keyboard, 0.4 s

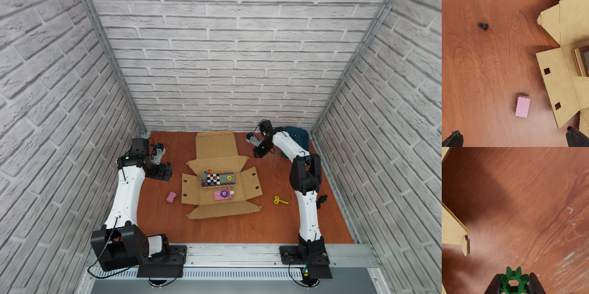R 218 829 619, -20 96 20, 72 1 70, 25. L -263 699 418, 7 91 41, 98 0 -17, 85. Camera 901, 1 78 63, 100 -1 0

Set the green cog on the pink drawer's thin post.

R> a39 r14 s42 q10 x4 L> x1
